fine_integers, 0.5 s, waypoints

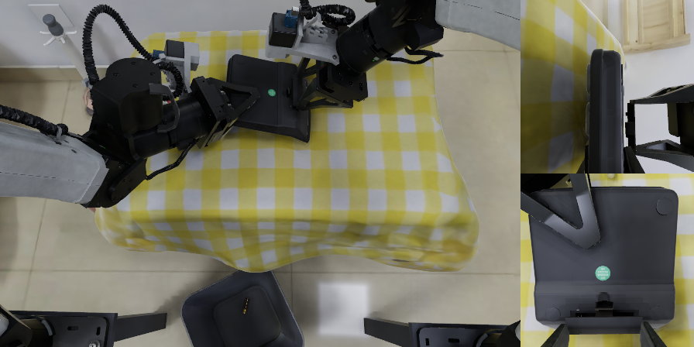R 361 -55 73, -2 58 -81, 100 1 -3, 53. L 347 26 64, 54 -78 -33, 2 -38 92, 20. Camera 64 -8 544, 33 3 -94, 3 -100 -2
36122,-5539,7269,-18597,-18542,-5706,5290,34701,2638,6446,19091,3849,5426,2027

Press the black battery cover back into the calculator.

36050,-5331,6593,-18596,-18584,-5695,4177,33445,3598,3905,19485,4012,5186,0
